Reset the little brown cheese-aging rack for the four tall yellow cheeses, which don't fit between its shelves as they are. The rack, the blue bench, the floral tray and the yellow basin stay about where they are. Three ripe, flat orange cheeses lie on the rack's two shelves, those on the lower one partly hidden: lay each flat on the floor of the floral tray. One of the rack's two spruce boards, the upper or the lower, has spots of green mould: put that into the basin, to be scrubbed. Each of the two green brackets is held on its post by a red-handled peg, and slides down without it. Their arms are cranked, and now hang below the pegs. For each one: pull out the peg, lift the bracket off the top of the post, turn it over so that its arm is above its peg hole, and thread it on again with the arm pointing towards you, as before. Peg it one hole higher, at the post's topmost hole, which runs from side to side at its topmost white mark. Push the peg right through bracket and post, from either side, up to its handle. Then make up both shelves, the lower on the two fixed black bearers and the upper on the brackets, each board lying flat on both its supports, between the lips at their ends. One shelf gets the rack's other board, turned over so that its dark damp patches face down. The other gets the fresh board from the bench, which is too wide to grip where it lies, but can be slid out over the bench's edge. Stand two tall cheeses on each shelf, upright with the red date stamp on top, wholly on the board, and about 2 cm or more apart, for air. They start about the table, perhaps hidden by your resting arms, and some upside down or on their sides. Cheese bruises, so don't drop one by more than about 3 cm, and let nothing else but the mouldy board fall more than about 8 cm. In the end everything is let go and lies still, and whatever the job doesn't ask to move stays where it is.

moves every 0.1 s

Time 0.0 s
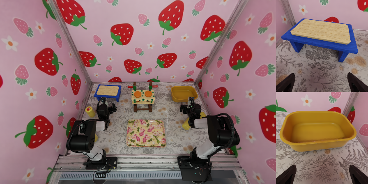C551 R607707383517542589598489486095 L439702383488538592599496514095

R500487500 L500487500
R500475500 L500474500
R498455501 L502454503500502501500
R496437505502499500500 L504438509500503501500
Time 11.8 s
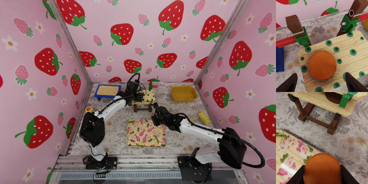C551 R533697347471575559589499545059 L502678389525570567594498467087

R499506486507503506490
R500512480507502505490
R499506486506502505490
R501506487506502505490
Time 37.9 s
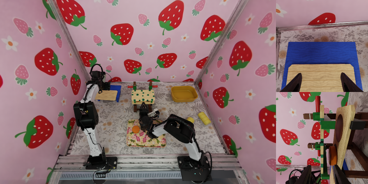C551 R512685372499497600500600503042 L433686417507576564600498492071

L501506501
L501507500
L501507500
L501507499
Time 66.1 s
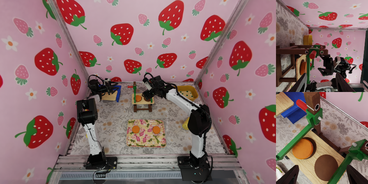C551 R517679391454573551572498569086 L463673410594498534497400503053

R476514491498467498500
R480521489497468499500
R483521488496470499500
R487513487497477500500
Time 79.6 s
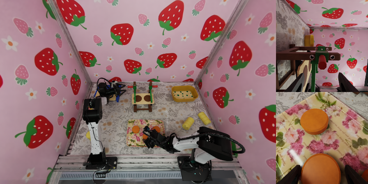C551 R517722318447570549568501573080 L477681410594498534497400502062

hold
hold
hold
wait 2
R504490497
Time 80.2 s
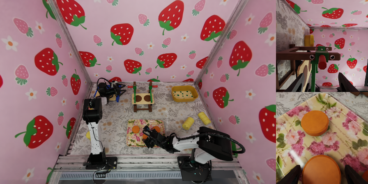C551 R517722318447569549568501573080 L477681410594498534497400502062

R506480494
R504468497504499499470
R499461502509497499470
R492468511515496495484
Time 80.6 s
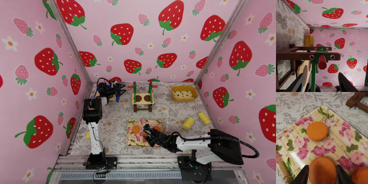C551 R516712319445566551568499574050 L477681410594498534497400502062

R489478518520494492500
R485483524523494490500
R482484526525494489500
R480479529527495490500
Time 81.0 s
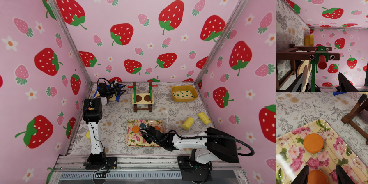C551 R511708325448560560562479575050 L477681410594498534497400502062

R478474531528495492500
R479472531529496492500
R480473531529497491500
R482474531528499490500
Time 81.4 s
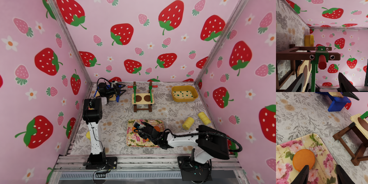C551 R505704332449550570556458572050 L477681410594498534497400502062

R483473531528500489500
R485473531527502488500
R487474531527503488500
R489476530526504487500
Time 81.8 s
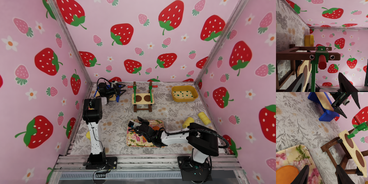C551 R499698342454536581548433557050 L477681410594498534497400502062

R491478529526505486500
R493479528525507485500
R494479527524508485500
R497480526523510485500
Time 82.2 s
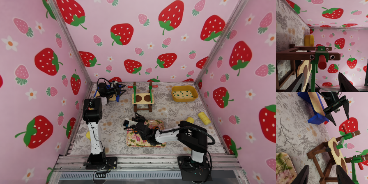C551 R495695351462523589538416538050 L477681410594498534497400502062

R499482525522511484500
R502484523520512483500
R503487522519513483500
R505489521517514482500
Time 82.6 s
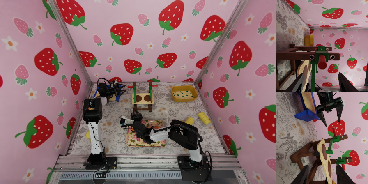C551 R494692358473511596525405518050 L477681410594498534497400502062

R507492520516515482500
R510495518514516482500
R511497517512517482500
R511498518509514485500
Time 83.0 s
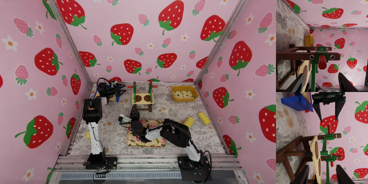C551 R494692363486503599511401504050 L477681410594498534497400502062

R510498518506511489500
R510497516504508493500
R507498514503506495500
R505501510503504496500
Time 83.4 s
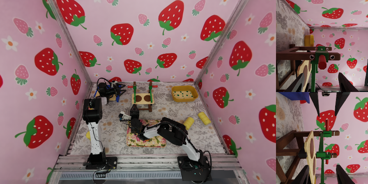C551 R497691368495498600503400499050 L477681410594498534497400502062

R503503509502503497500
R503504509501502497500
R502502511
R502501510
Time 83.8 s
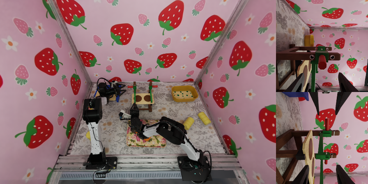C551 R497691370497497600501400497050 L477681410594498534497400502062

R501503507
R500506504
R499507502
R499507502
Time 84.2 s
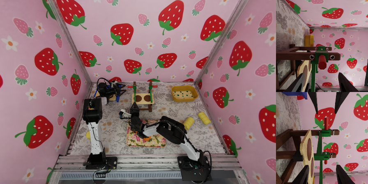C551 R498690372498497600501400497050 L477681410594498534497400502062

R499506502
R500505502
R500505502
R500503502
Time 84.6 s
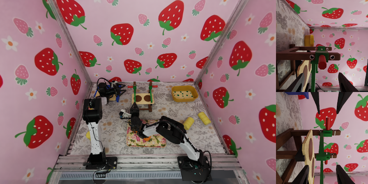C551 R498691372499497600500400497050 L477681410594498534497400502062

hold
hold
hold
hold
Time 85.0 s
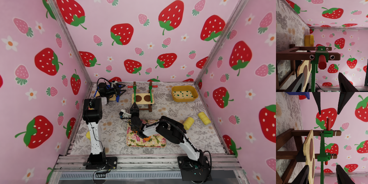C551 R498692372498497600499400497050 L477681410594498534497400502062

hold
R500499502 L503500501
R501499505499499501500 L506500502
R501499507 L507500502501501500500
R502499509 L509499503
R501498509499498501500 L510499504
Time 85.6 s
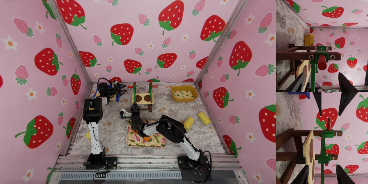C551 R498692374497498600499400498050 L479681410594498533497400502062

R500497508 L509499505
R499497508 L508499506
R498496508 L508499508
R498496507 L507499508
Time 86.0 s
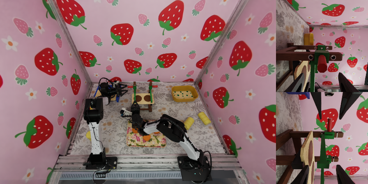C551 R499692377496498600499400498050 L481681410595498532497400502062

R498498507 L508499509502499500500
R499500508 L508500509
R499501508 L508501510
R499503509 L508503510
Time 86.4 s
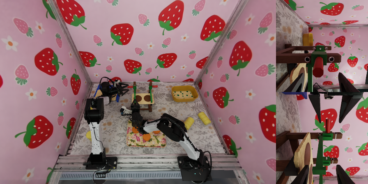C551 R498690379496497600500400497050 L483679410595498531497400500062

R499504509 L508505510
R499504507 L508507510
R499503507499500500486 L508508510
R499502508499500501486 L508509511
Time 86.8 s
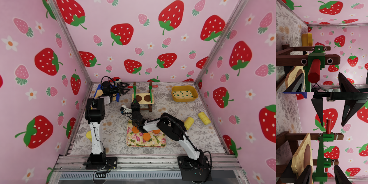C551 R498691382496497600500400497040 L486678410595497531497400499062

R498502508499500501493 L508510511
R499503509 L507511511498498500500
R499503509 L507514511497498500500
R499503508 L506515511496498500500
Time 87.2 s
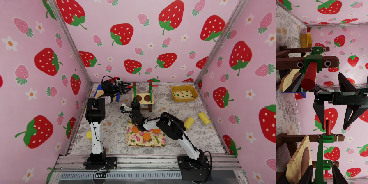C551 R498690385496497600500400497036 L488676411595497531497400497062

R499503508 L505516510496498500500
R499502508 L503516509496498500500
R499503507 L502517509496498500500
R499503508 L501517509496498500500
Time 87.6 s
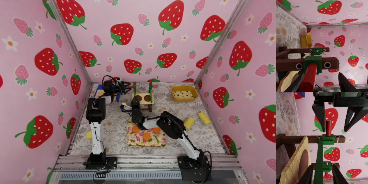C551 R498690387496497600500400497036 L489676411595496531497400497062

R499503509 L501517509496498500500
R499503506 L501517509496498500500
R499503504 L501515507496499500478
R499503501 L501509504497499500478
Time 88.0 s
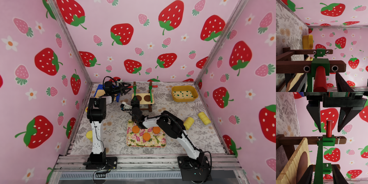C551 R498690389496497600500400497036 L489680413595497532497400500052

R499503500 L501501502499500500489
R499503500 L501497501
R499503500 L500497500
R499502500
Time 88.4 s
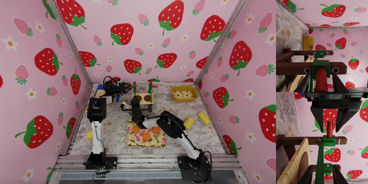C551 R498691389496498600500400498036 L489680414594498533497400501041

hold
hold
hold
hold
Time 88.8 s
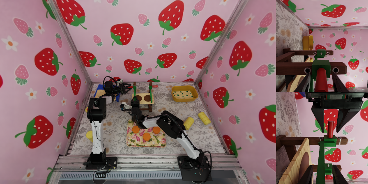C551 R498691389496499600500400499036 L489680414594498533497400501041

R500500500500500500464 L500500499500500500460
R500500500500500500464 L500500499500500500460
R500500500500500500486 L500500499500500500483
R500499500500500500489 L500500499500500500485
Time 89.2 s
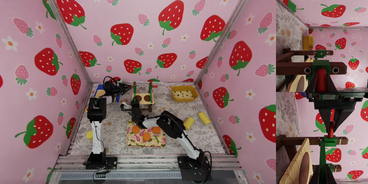C551 R498691389496499600500400499012 L489680414594498533497400501017

R500499500500500500489 L500500499500500500485
R500499500500500500489 L500500499500500500485
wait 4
L497500499
R500500500 L494500499
L493500499
L492500499
L490500498
L489500498
L486500498
L484500498
L484500498
L484500498
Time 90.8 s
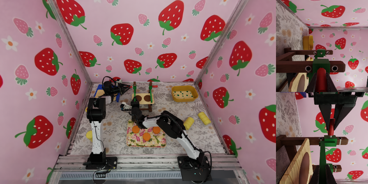C551 R498691389496499600500400499012 L487680414594498533497400501016

L484501498
L485500499
L484500499
L484500499
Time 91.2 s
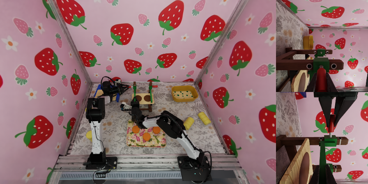C551 R498691389496499600500400499012 L484680414594498533497400501016

L486500499
L486500499
L485500499
L485500499
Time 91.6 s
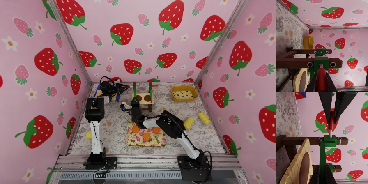C551 R498691389496499600500400499012 L482680414594498533497400501016

L484500499
L485500499
L489500499
L490500499
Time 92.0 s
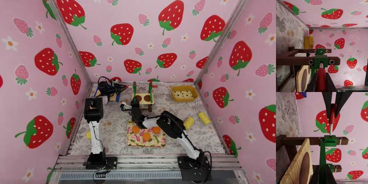C551 R498691389496499600500400499012 L478680414594497533497400501016

L489500500
R499497500501500502490 L490500500
R499494500502500504490 L491500501
R499493500503500505490 L494500501
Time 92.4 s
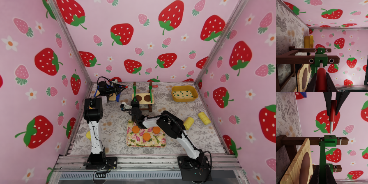C551 R498691389496499600500400499012 L477680414594497533497400501016

R498490501504500506490 L495500501
R497487501505500508490 L496500501
R497485501504500508490 L496500501
R498482501504500508490 L496500501
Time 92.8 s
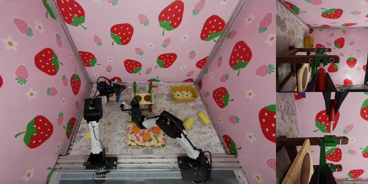C551 R497692389496498600502400498012 L477680413595497533497400501016

R498479501504499507490 L496500502
R498478501504499507490 L498499502
R498475501504499507490
R498472501504500507490
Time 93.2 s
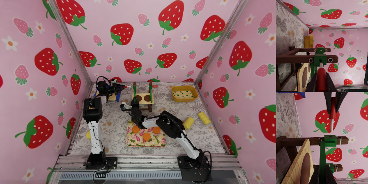C551 R497692389496498600503400498012 L475680414594497533497400501016

R498471501504500507490 L501502500
R499468501504499507490 L501503500
R499465501504499507490 L501502500
R499464500505499507490
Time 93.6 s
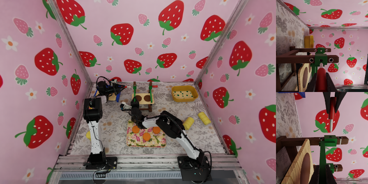C551 R497691389497498600503400498012 L475680414594497533497400501016

R499461500505499507490
R499458500505499507490
R499457500505499507490
R499454500505499507490
R500452500505499507490
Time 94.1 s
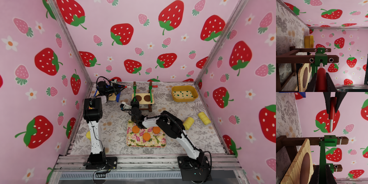C551 R497691389497499600502400499012 L475680414594497533497400501016

R500450500505499507490
R500448500506499508490
R500446500506499509490
R500445500507499510490
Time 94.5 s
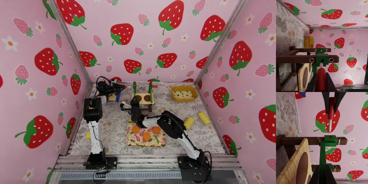C551 R497689389497500600500400500012 L475680414594497533497400501016

R500445500506499509490
R500446499506499509490
R500449499506499509490
R501449499506499509490
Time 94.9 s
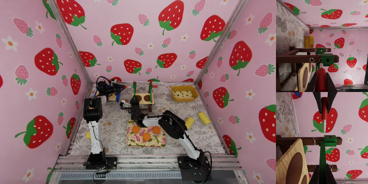C551 R497686389497499600501400499012 L475680414594497533497400501016

R501450499506499509490
R501451499506499508490
R501450499506499508490
R501450498506499508490
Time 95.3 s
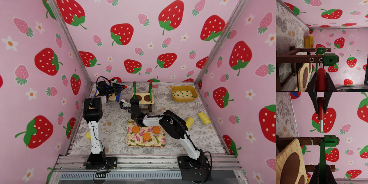C551 R497684389497499600501400499012 L475680414594497533497400501016

R501449498506498508490
R501447498506498509490
R501445498506499509490
R501448499506499508490
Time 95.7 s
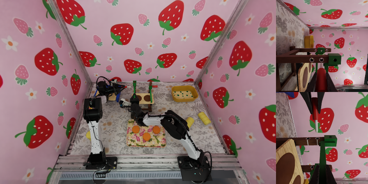C551 R497680390497499600502400499012 L475680414594497533497400501016

R502452498505499508490
R502453498505498508490
R502452498506498508490
R502450498506498508490
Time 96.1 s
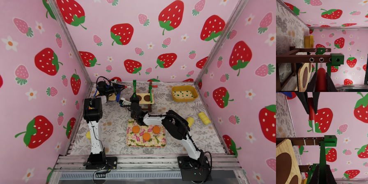C551 R497678390497499600502400499012 L475680414594497533497400501016

R502450498506499508490
R502454498505499507490
R502456498505499507490
R502456498506499508490
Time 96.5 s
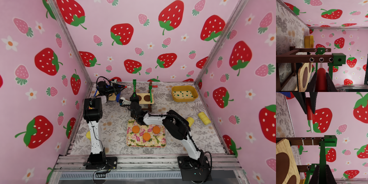C551 R497677390497499600501400499012 L475680414594497533497400501016

R502456497506499508490
R502456497506499508490
R502456497506499508490
R502458497506499508490
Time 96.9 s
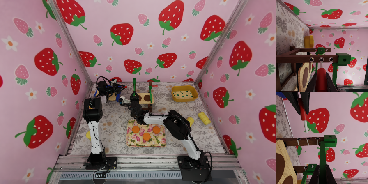C551 R497671390497497600505400497012 L475680414594497533497400501016

R502470498505499506490
R501489499502499503490
R500507500
R499515501498500497490
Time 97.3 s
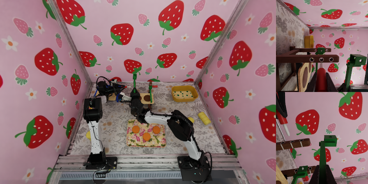C551 R497662389496492600511401492012 L475680414594497533497400501016

R499515501498500497490
R499515501498500497490
R499514501498500497490
R499514501498500497490
R499514501498500497490
R499513501498500497490
R499511501
R500507501
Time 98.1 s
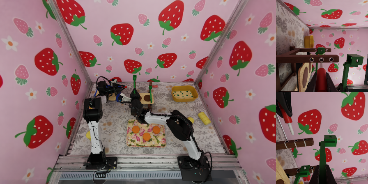C551 R497665389496493600509401494012 L475680414594497533497400501016

R500503501
hold
hold
hold
